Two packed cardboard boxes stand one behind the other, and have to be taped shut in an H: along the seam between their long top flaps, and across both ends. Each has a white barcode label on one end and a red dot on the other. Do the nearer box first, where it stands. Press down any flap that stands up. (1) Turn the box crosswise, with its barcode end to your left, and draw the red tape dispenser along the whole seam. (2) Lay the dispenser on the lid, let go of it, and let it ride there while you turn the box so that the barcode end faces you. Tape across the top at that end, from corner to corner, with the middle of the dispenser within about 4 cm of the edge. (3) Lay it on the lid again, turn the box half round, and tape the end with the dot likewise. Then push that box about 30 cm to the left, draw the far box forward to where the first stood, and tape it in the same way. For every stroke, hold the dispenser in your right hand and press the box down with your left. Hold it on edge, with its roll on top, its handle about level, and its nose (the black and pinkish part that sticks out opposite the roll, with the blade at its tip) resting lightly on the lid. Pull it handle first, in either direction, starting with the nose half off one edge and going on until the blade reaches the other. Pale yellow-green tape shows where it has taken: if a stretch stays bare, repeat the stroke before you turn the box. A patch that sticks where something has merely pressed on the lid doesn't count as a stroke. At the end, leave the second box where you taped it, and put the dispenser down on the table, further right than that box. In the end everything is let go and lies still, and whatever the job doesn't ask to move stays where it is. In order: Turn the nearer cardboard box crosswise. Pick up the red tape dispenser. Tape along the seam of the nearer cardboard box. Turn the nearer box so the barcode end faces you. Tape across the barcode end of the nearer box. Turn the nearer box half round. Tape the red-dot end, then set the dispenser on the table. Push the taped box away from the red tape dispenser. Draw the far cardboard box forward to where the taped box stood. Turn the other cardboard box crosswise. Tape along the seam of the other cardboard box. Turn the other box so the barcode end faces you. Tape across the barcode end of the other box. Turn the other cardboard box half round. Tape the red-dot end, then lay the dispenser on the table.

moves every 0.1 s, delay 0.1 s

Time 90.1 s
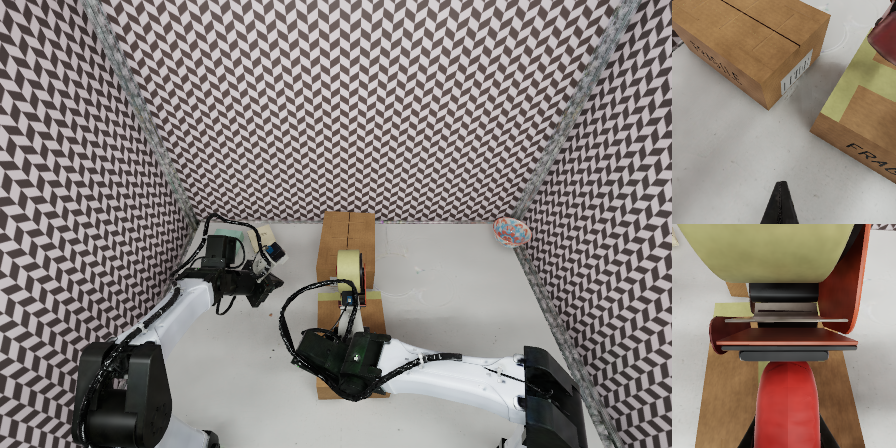C546 R508672336503564577600495500027 L463680370562566543556501417000

R482446485506458511490
R480448485506458513490 L500501498499500501500
R478449484506457515490 L500503496498500501500
R477450485507457517490 L500507487492503503500
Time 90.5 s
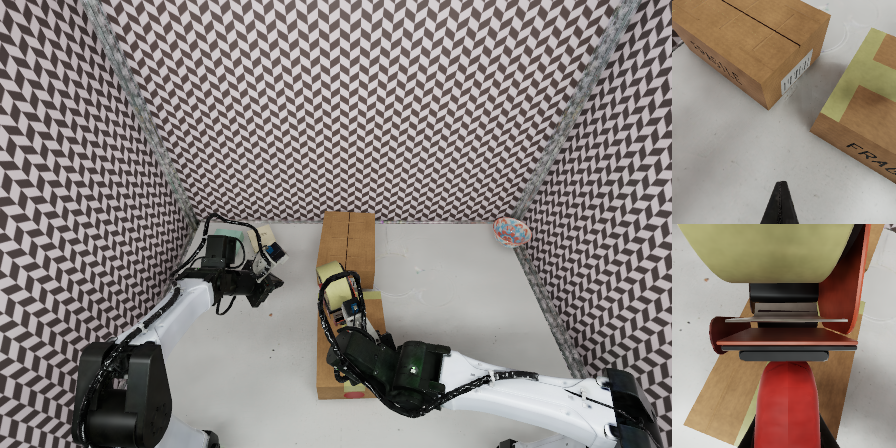C546 R510668327475572565591494541027 L463680370561566543557501418000

R474450485507456519490 L500512478486506506500
R471451483508455520490 L505513469476514513500
R468450481508454521490 L510510464469521519500
R468451479509453522490 L526508467469529525500
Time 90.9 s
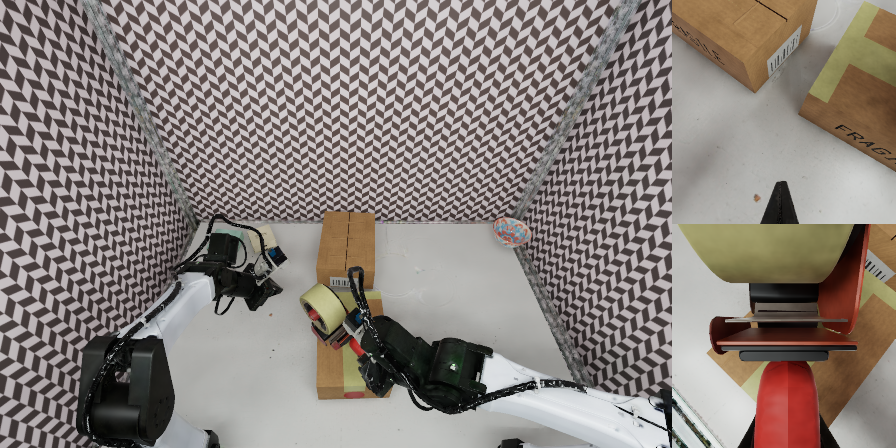C546 R512669320456579543569499572027 L463682366558575531552495414000

R469451478508452523490 L537509464471534529500
R471453479508452523490 L549510461483536529500
R473454480508451523490 L552509460495536527500
R473453488508453523490 L542505454506532521500
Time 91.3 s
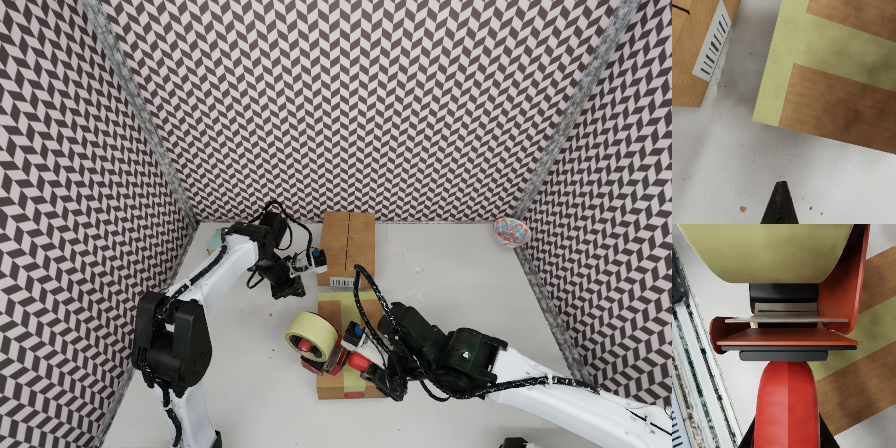C546 R512671313444581517539507592027 L478684361542591499521489403000

R472453497507455523490 L533501457514528515500
R469451511508467524490 L515500466512518509500
R468448520509477525490 L504493474509511504500
R468447515510484526490 L499489490506504501500
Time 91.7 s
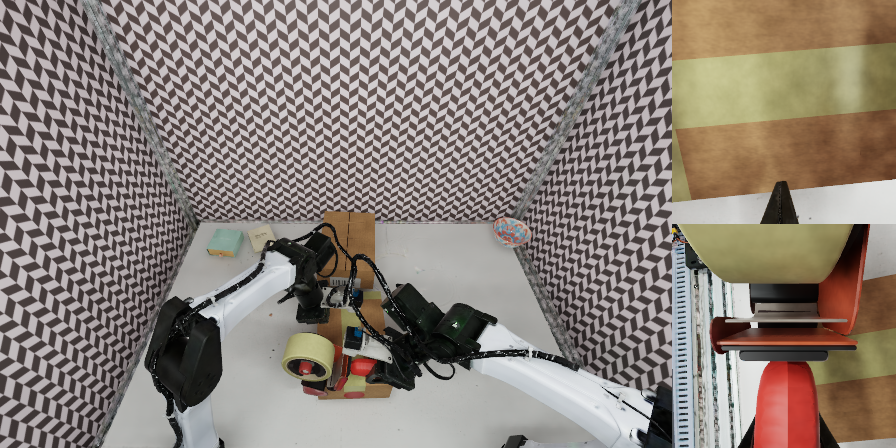C546 R514672313443582495512514598027 L490687346527596495493497400000

R468448509510486526490 L497492496504501500500
R468450503509488526490 L498495498
R469451502508489525490 L498495496
R469451503508490525490 L498493497
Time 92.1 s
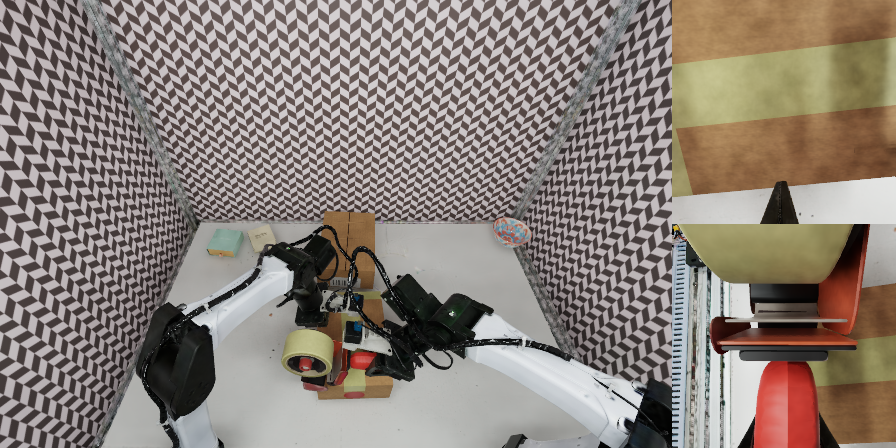C546 R514672316443582494508513599027 L490686346527596498491500400000

R469451503508490525490 L498493496
R470453502507491525490 L498493496
R473459502506492522490 L498495496
R478467501504493519490 L499498497
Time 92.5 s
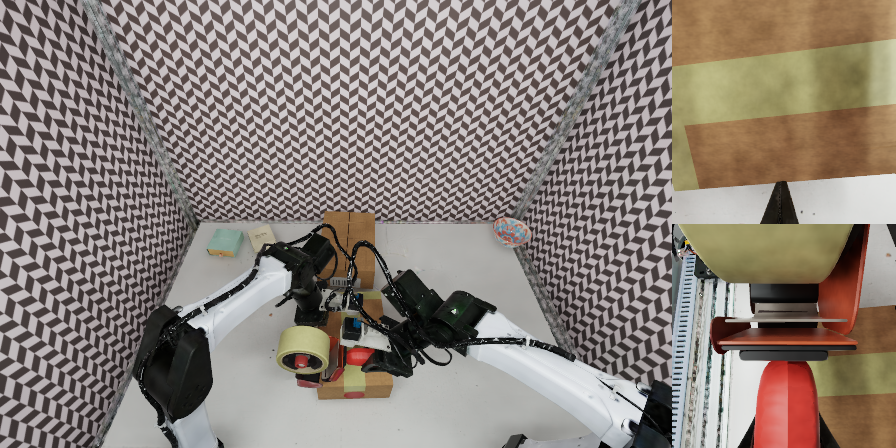C546 R511667316437578495504510599027 L490685346527596500491503400000

R483475500503495515490 L500501498
R486483500502496511490 L500501498
R490490500501497507490
R493495500500498505490
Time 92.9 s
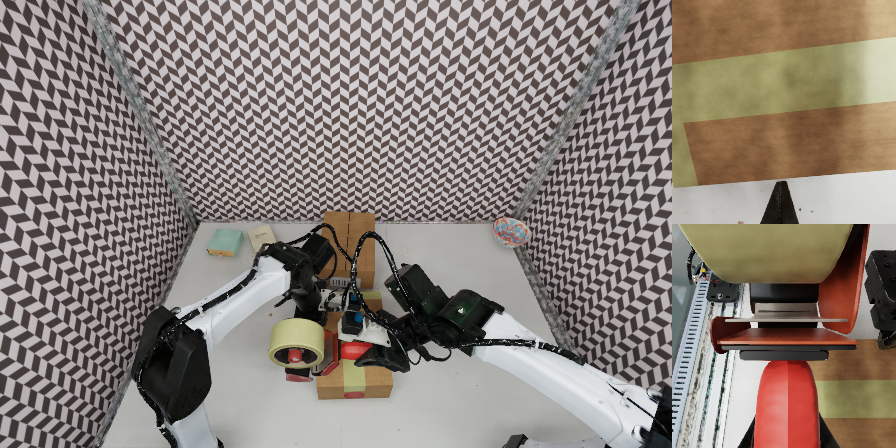C546 R507660317429570494498507600027 L489684345527596500491502400000

R496499500
hold
R500503501
R502504500
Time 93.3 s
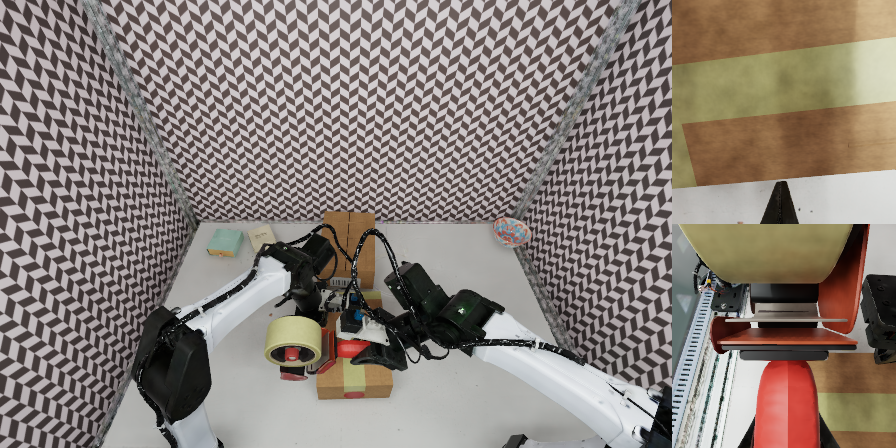C546 R505658317426566493496506600027 L489684345527596499491502400000

R502505500
R502505500
R502504500
R502505500
R502504499
R502504499
R501504499
R499506503502501501490 L503504503501501500500
R496509507505501503490 L505508505502501499500
R497524509505501503490 L504516504501501500500
R499533511506502504490 L502523502500501502500
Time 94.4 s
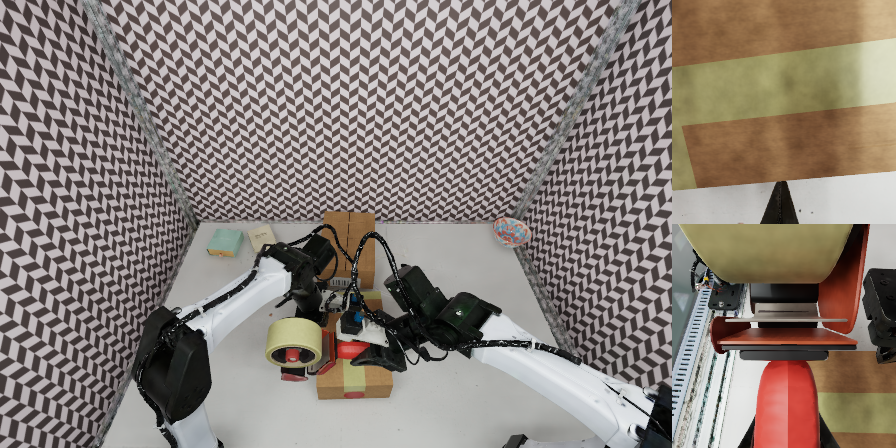C546 R505662317426566494497506600027 L490685345527596500491502400000

R502539509505502502490 L499527500498501503500
R504540507504502501490 L497529499497501505500
R503531505504501500490 L496526498496500505500
R502526505503501499490 L496522498497500504500
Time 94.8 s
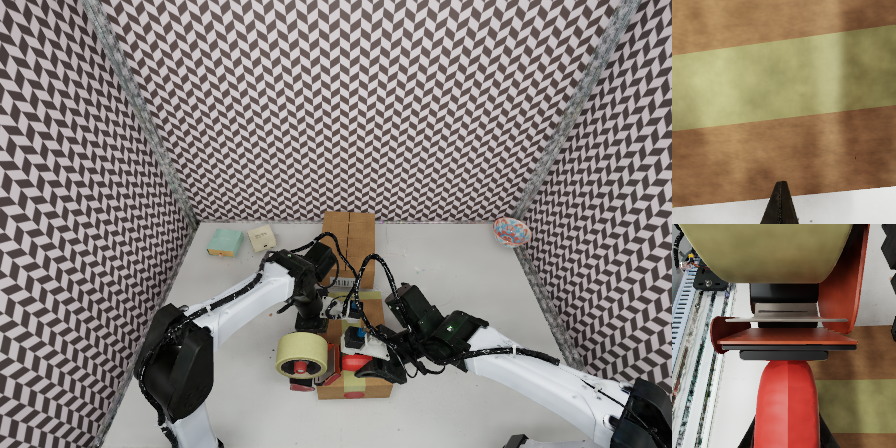C546 R508677317427568494499508600027 L489691344524597498490500401000

R504522504502501496490 L498515499498500502500
R507523503500502493490 L500511500
R508521502500502493490 L499510500
R508519501500501493490 L499510500
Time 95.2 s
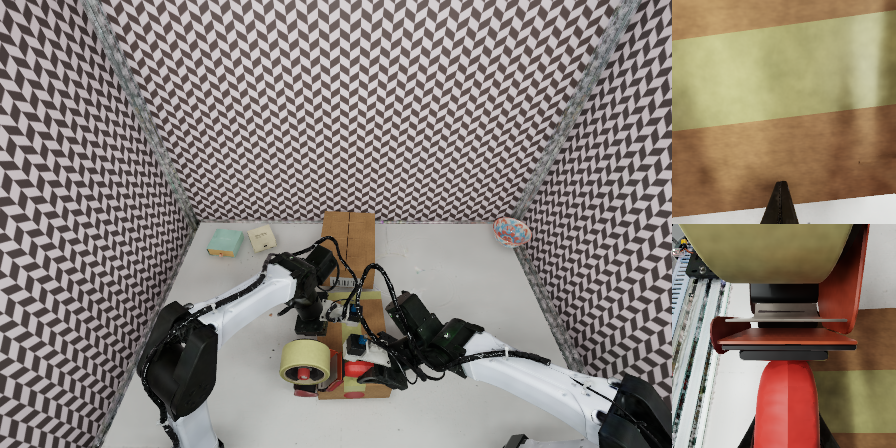C546 R509683316428569493499509600027 L488693343523597497490499401000

R511517499500500493490 L500511500
R515517498499499493490 L500511500
R524517496498498493490 L500510500
R532517493497498493490 L499510500
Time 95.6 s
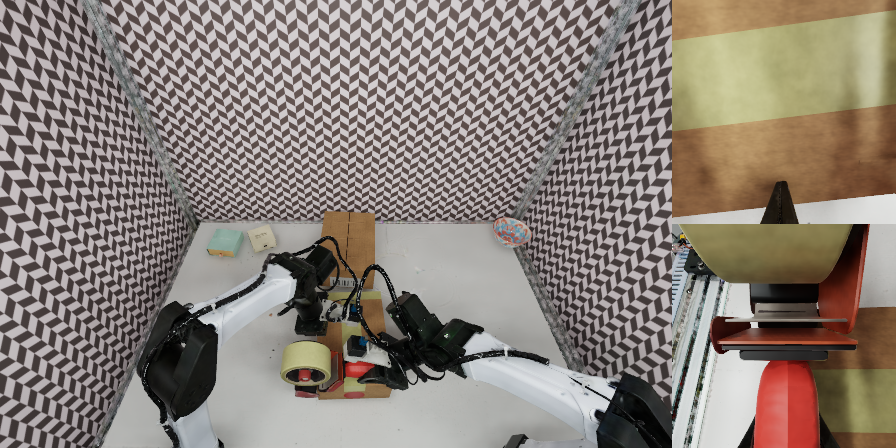C546 R510683316428569493498507600027 L488693343523597497490499401000

R539514491497497494490 L499510500
R543510488498497495490 L499510500
R545508486497496495490 L499510500
R545506484496494496490 L499510500
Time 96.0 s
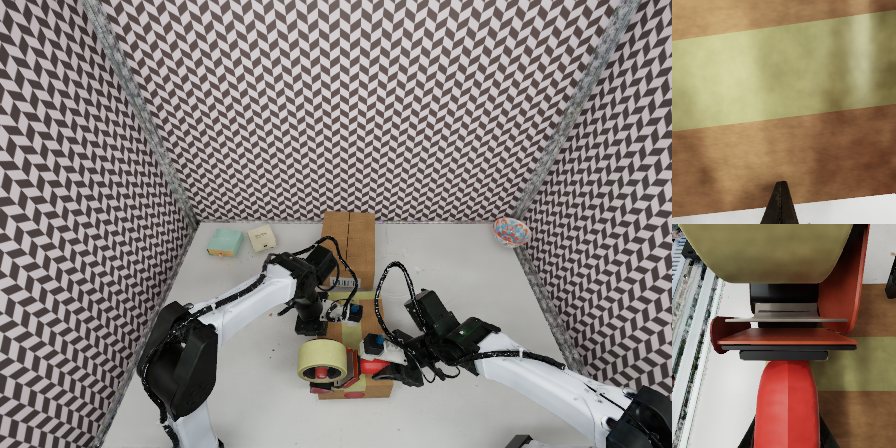C546 R519684318428569495498504600027 L488693343523597497490499401000

R544506483495493497490 L499510500
R543506480495493497490 L499510500
R542506477494492498490 L499510500
R541506475493492498490 L499510500
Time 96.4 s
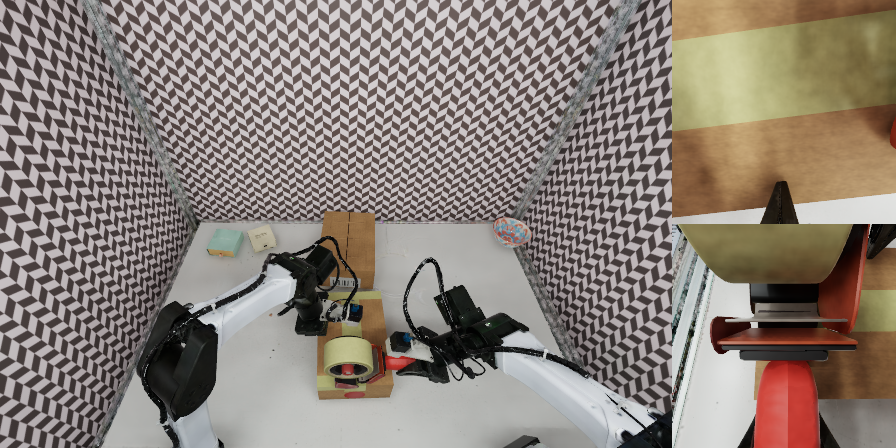C546 R532683320429570499498500600027 L488693343523597497490499401000

R540506473491491499490 L499510500
R539504472491491499490 L499510500
R539503472490492499490 L499510500
R538501473489492499490 L498510500
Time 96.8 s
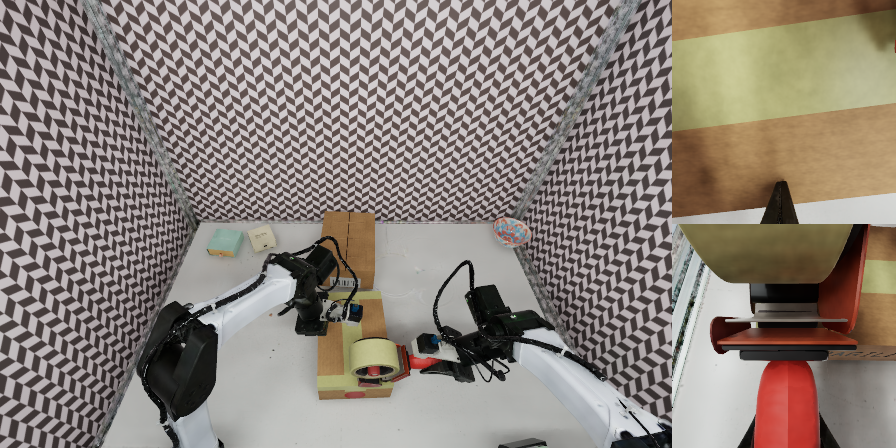C546 R545683321428570501497495600027 L489693343524597497490499401000

R538501475488493499490 L498510500498500502500
R536500476487494499490 L498510500498500502500
R532498477486496500490 L498510499498500502500
R529497477485497501490 L498510499498500503500
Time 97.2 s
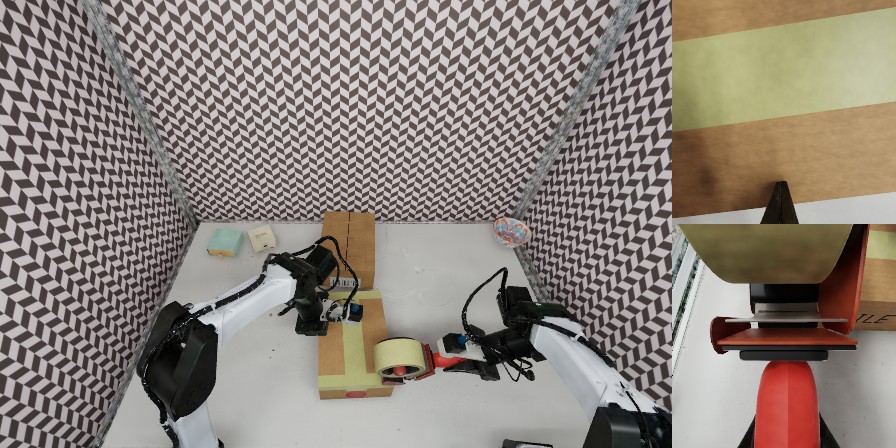C546 R558684322429570502496493600027 L489693344524597497490500401000

R521492479485499501490 L496510497497500503500
R514488481485501502490 L495510495496500504500
R514489494488508503490 L495502494495500503500
R516493502489514506490 L496494492495500503500
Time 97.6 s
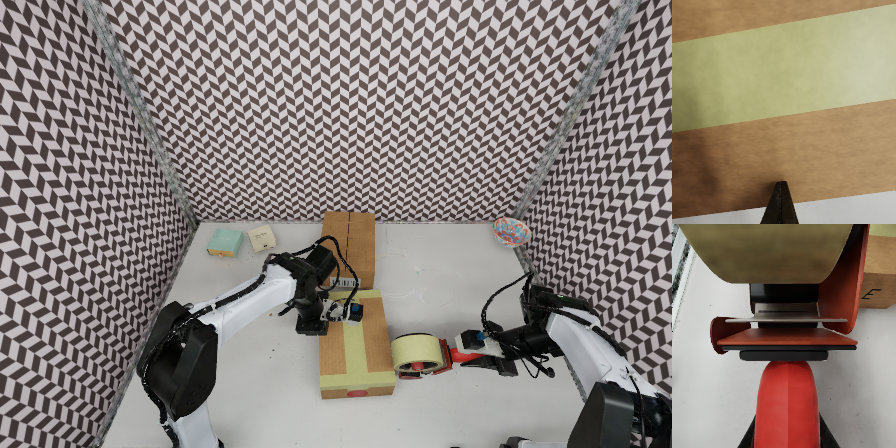C546 R568682326432573508499488599027 L489693344524597497490500401000

R523504513489524510490 L502478499498498498500
R529512523491532513490 L507462506501496494500
R530514527492537517490 L502453520508488484500
R526515526493539521490 L497449534514479475500
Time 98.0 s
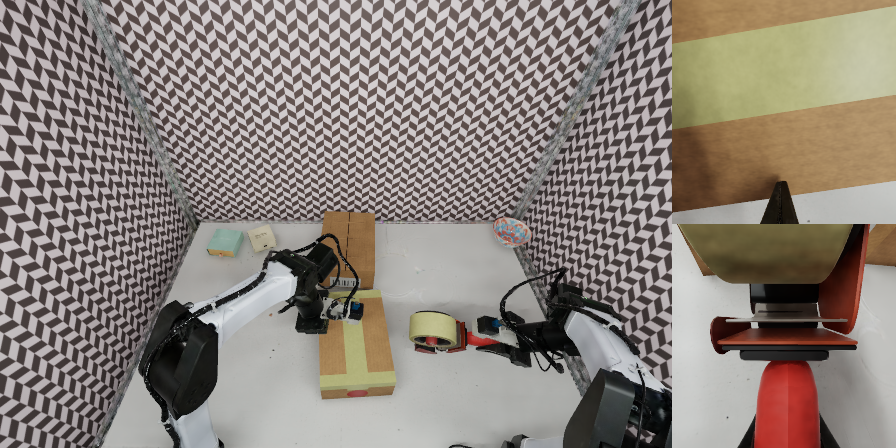C546 R581685336438573528522481596027 L489690344524597497491499400000

R521512523494538524490 L473451539515471469500
R519508524496537526490 L457451544517466466500
R522503524498536525490 L447451548518465466500
R525499525500535525490 L444453549518466467500
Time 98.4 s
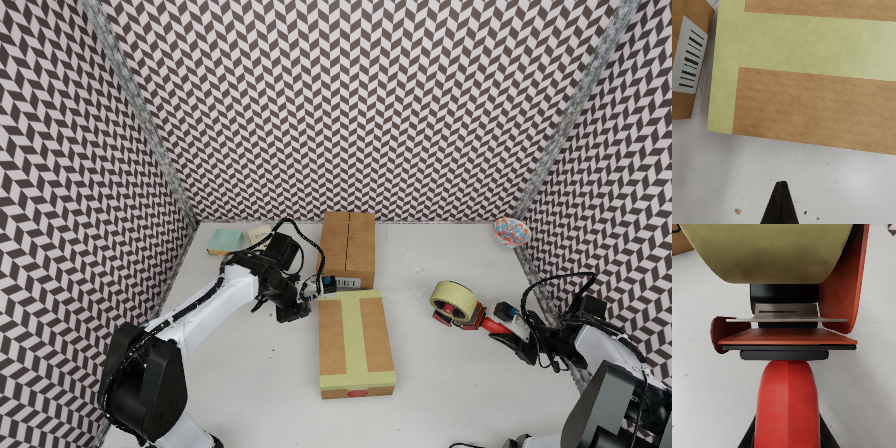C546 R594690346448566554557481579027 L477684354542589517522508403000

R530498523502534523490 L442451551519466467500
R534499522503533522490 L440450552520466467500
R527504514502529521490 L443452546519467469500
R521509509500525520490 L447453540519468472500
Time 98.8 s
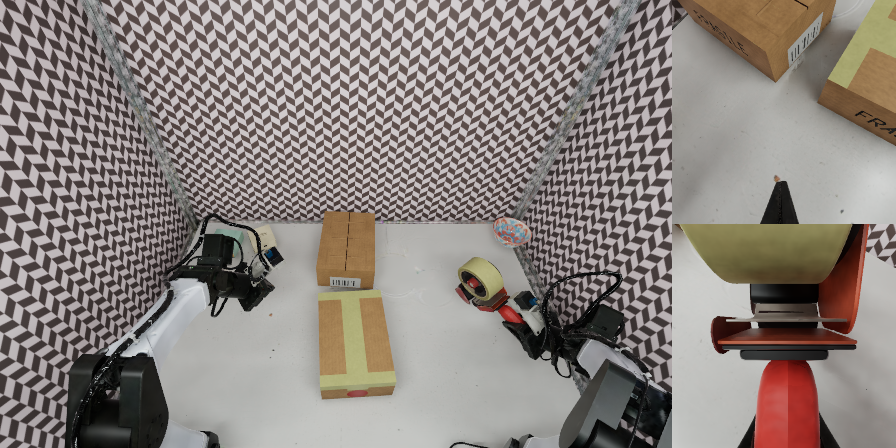C546 R606690352464558573584486553027 L454680368550574546562507422000

R505514500497515517490 L464464523515477480500
R495516494495507513490 L477472511511486488500
R493513494496502509490 L491473506510494493500
R493510495496500507490 L497471505509498495500
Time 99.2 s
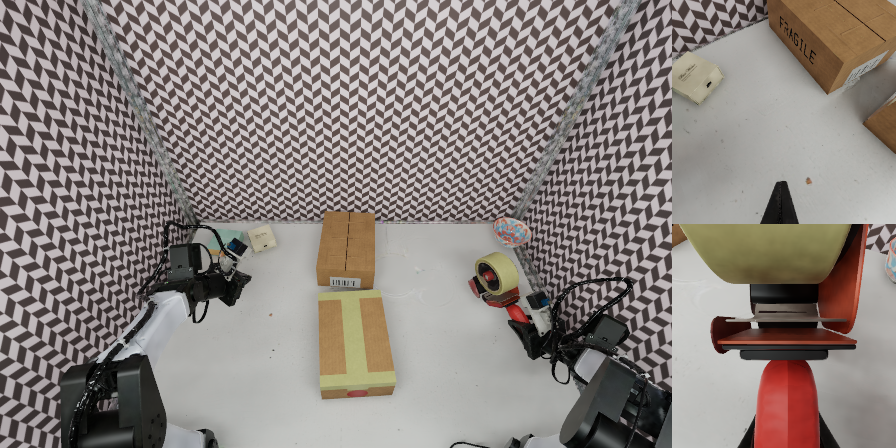C546 R610693353470554578592496539027 L442679373546563562581499441000

R494507496497500506490 L499470505509499496500
R495506497498500506490 L500470505509500497500
R495506497498500506490 L500470505509500497500
R495506497498500505490 L500471505510500498500
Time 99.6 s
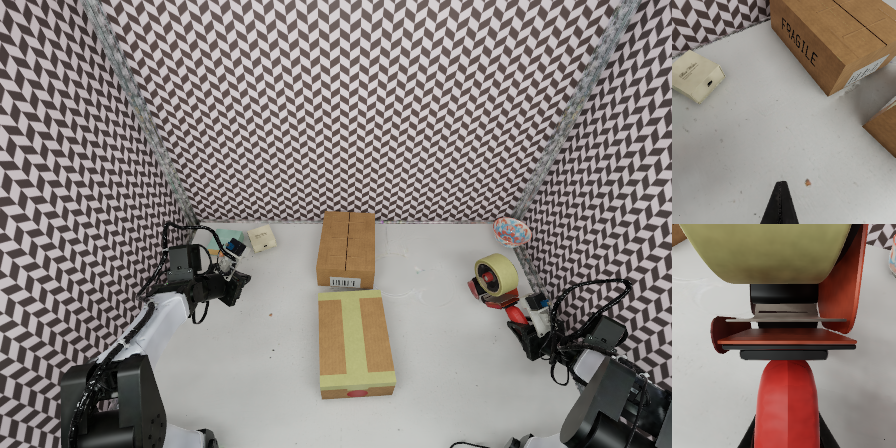C546 R610694353469554578592497538027 L442679374546563563582498442000

R494505497498500505490 L500474504509500498500
R494503497498499504490 L500481504506500499500
R496501499499499503490 L500491503
R497500499 L499497503
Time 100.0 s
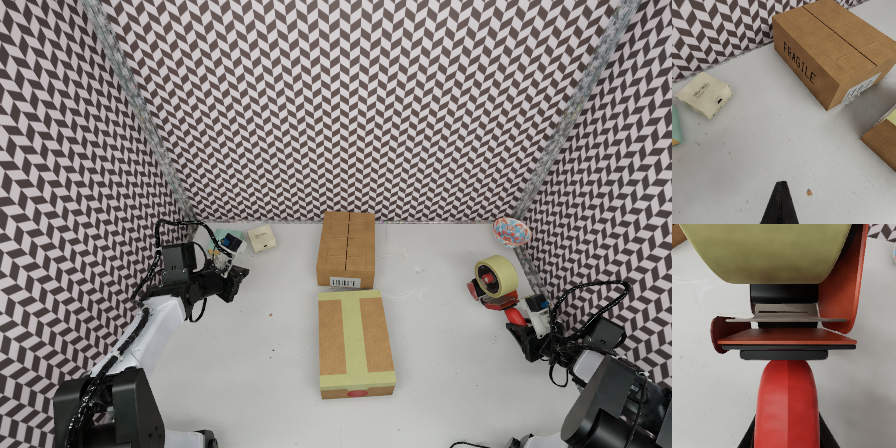C546 R609695352468555578593500538027 L442672374547557567582501442000

R498500499 L499499502
hold
L499502501
L499502501
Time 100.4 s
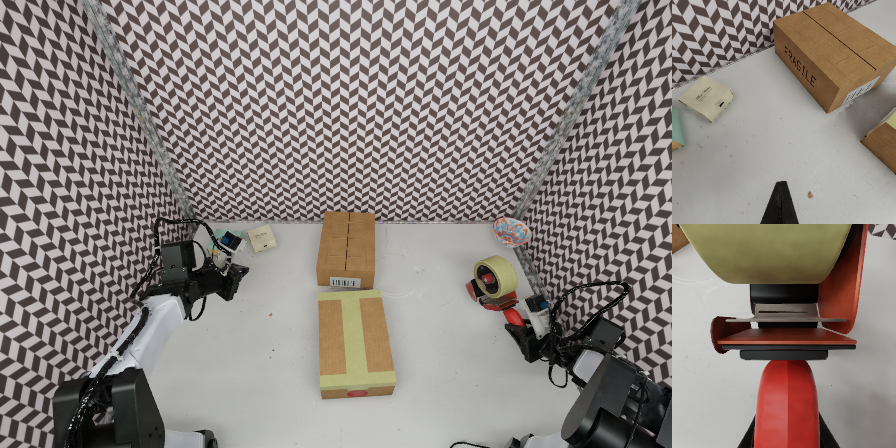C546 R608695352467554577592502538027 L442671375547556568582501442000

L500503500
R501498501 L500504500
R501498502 L500504499
R501498502 L500504499
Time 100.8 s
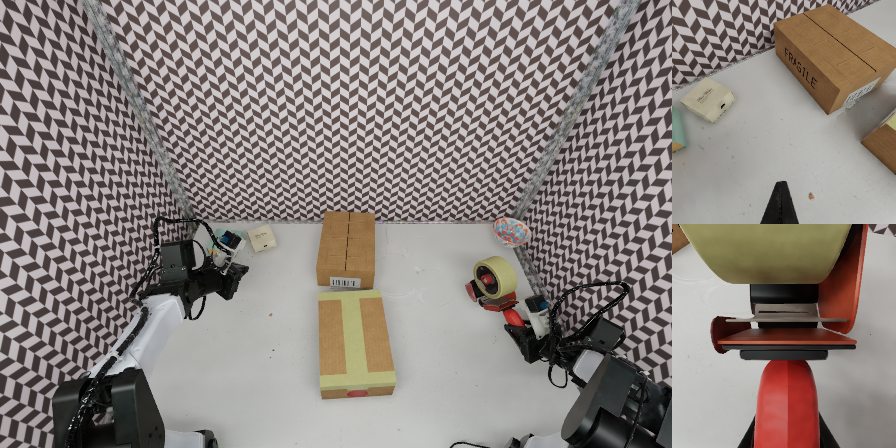C546 R608696352466555577592503538027 L442671375547556568582502442000

R501498502 L500504499
R501498502 L500504499
R501498502 L500503499
R501498502 L500502499
R501498502 L500502499
R503502503502500498490
R504505505503500496490
R505514506504500496490
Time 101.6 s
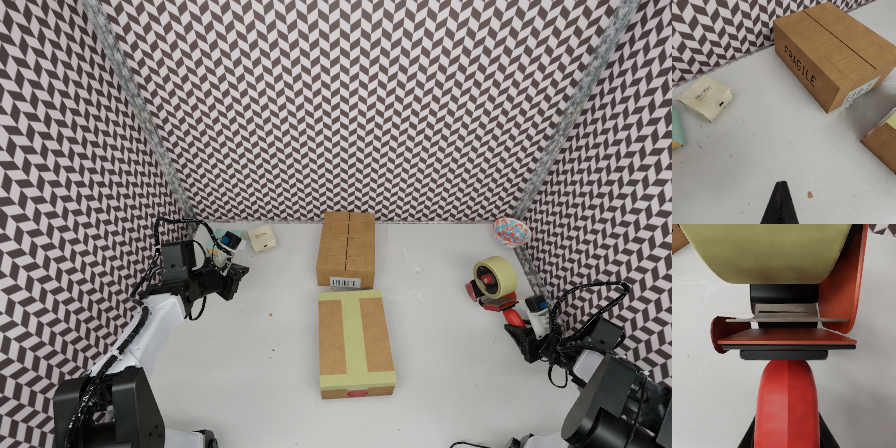C546 R608696352467554577592502538027 L442671375547556568582501442000

R504523504503500497490
R501531500
R497534497
R496529496499500500490
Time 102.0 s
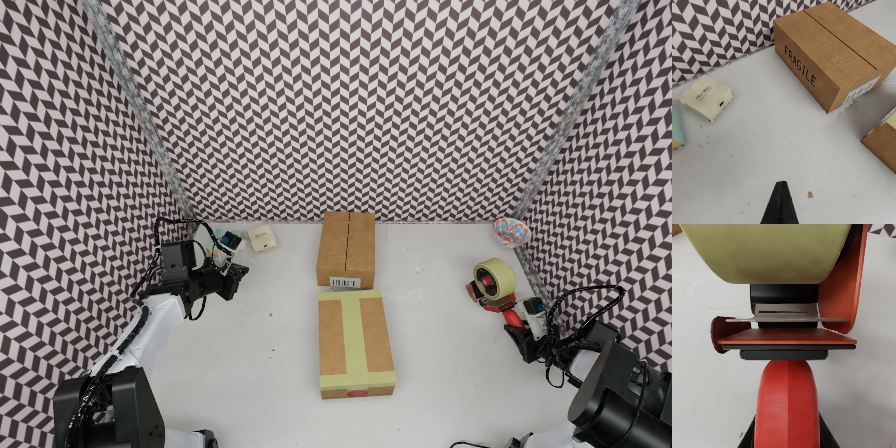C546 R610701354468553578592499538027 L442671375547556568582501442000

R497525497
R497519496499501500490
R496518495
R495514493498501501523
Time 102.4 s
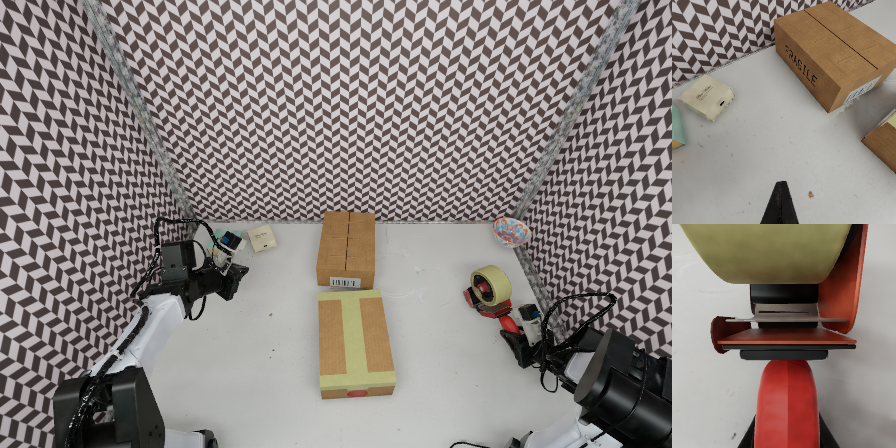C546 R610708353468554578592500538027 L441671375547556568582501442000

R495512493497501502523
R494510492497500502531
R495520486491503502512
R495522479486504503506
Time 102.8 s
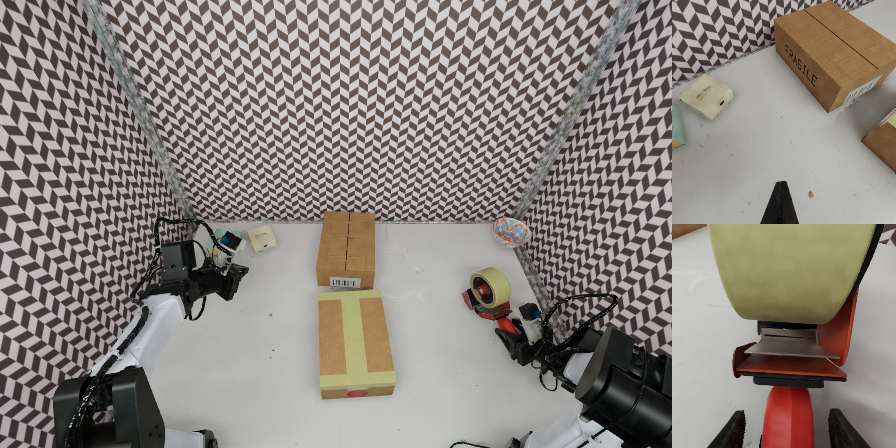C546 R609705355464546581590497542056 L441672375547557568582501442000

R494523474484504503500
R496514467483504503500
R499505462483503502500
R500497461488501496500
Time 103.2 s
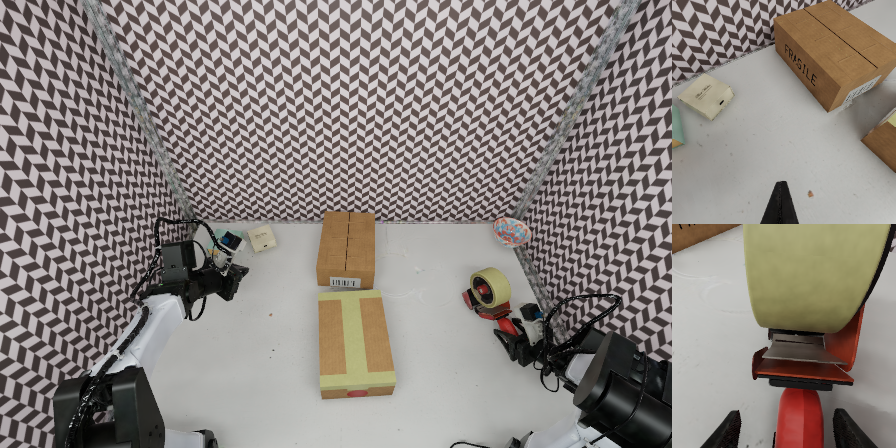C546 R608700353462545581590497544059 L442672375547557568582501442000

R495494462491498491500
R474499463494491485509
R459503465497485481509
R439517469495480483510
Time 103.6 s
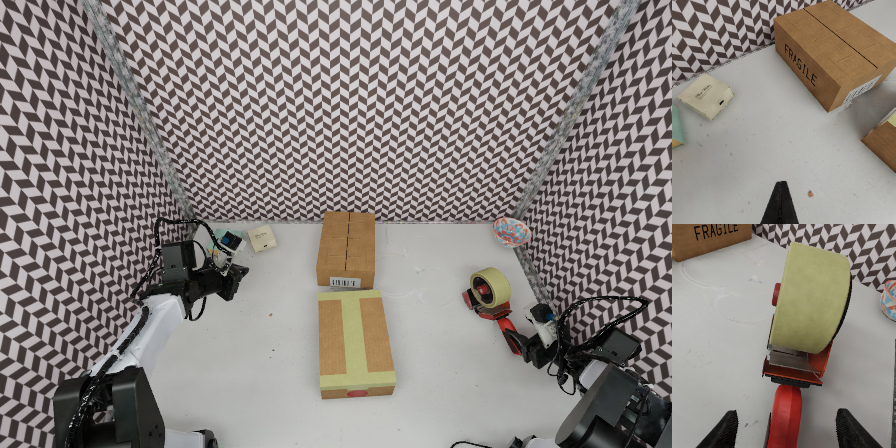C546 R608688349464542583585478548065 L442672375547557568582501442000

R425532471491478487506
R418546475485477492508
R421552478481477493506
R426556481476476493505
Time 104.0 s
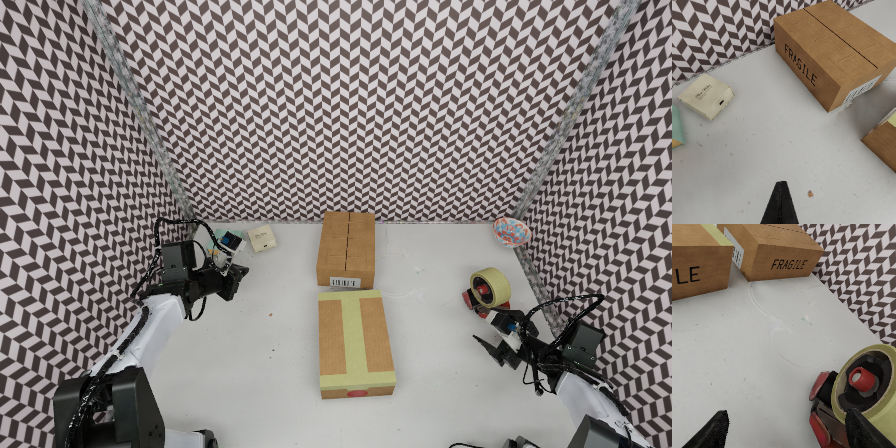C546 R581684346443540571560461570076 L442672375547557568582501442000

R429558483473476493500
R434558484468474492500
R438551487467472490500
R447545491467474489500
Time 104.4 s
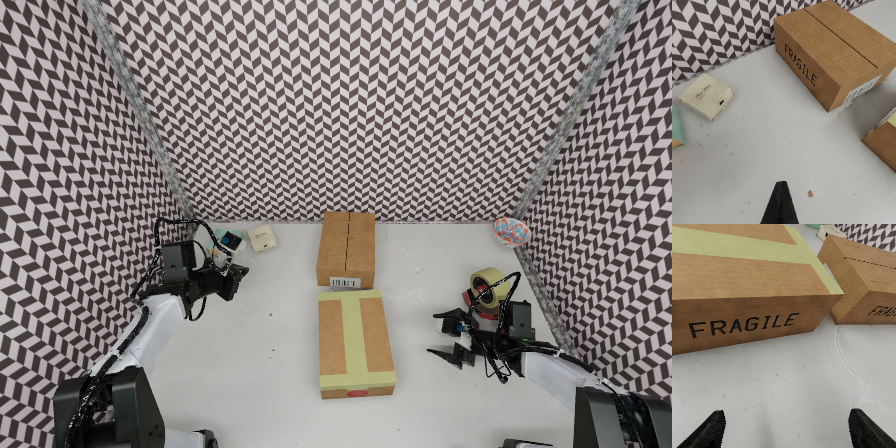C546 R552692344420547536526473593079 L442672375547557568582501442000

R453544488468475487500
R470541485473483487500
R484538484478489487500
R501535479482496486500
